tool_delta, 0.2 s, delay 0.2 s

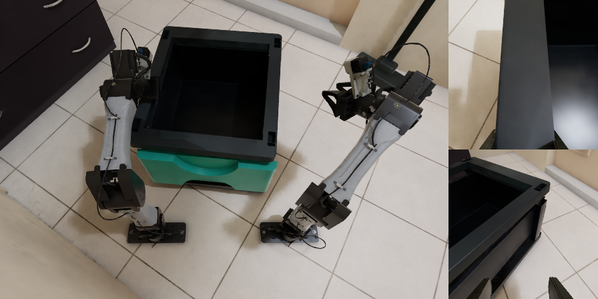R 295 582 481, -47 41 78, 86 1 51, 50. L -239 702 601, 11 72 69, 99 -3 -13, 41. Camera 994, 0 89 46, 100 0 0

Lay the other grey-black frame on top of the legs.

R500500500500500500499 L494496507502499502459
